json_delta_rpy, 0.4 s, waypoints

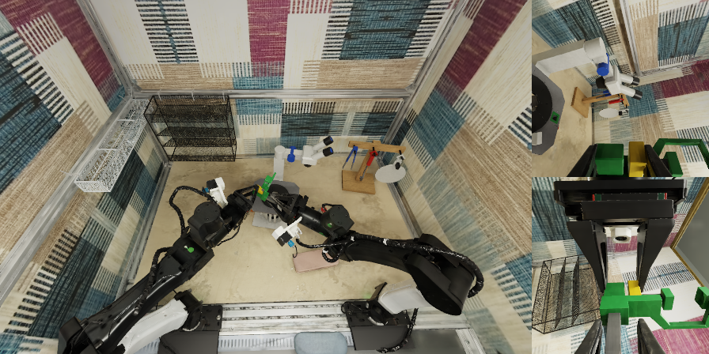R 264 29 318, 40 87 28, -10 -26 96, 29. L 277 88 337, 79 -61 -6, -12 -25 96, 37. Camera -112 56 884, 63 -1 -77, -3 -100 -1

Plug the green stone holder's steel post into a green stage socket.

{"right": {"position": {"x": -8.2, "y": -16.9, "z": -9.7}, "rotation": {"roll": -1.6, "pitch": -0.9, "yaw": -0.4}}, "left": {"position": {"x": 0.0, "y": 0.0, "z": 0.3}, "rotation": {"roll": 0.0, "pitch": -0.1, "yaw": 0.0}, "grip": 0.31}}
